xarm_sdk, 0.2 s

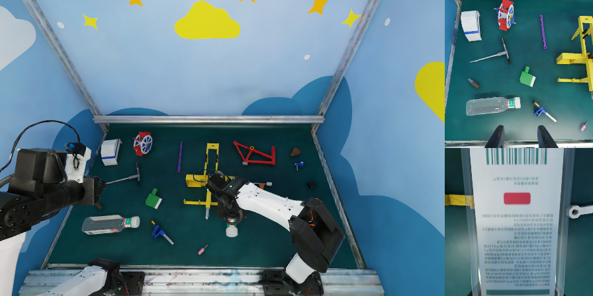R 220 -100 66, 13 0 -99, 0 -100 0, 49. L 189 279 353, 62 -3 -78, -1 -100 3, 31. Camera -99 -61 871, 63 -1 -78, -1 -100 0
right.set_servo_cartesian([220.0, -99.9, 65.5, 179.8, -7.6, -0.2])
right.set_gripper_position(467)
left.set_servo_cartesian([189.3, 278.8, 353.4, 177.5, -38.5, 1.0])
left.set_gripper_position(292)

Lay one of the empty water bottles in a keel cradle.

right.set_servo_cartesian([236.9, -90.9, 64.6, 180.3, -12.9, -3.2])
right.set_gripper_position(456)
left.set_servo_cartesian([189.1, 279.0, 353.3, 177.6, -38.5, 1.0])
left.set_gripper_position(287)
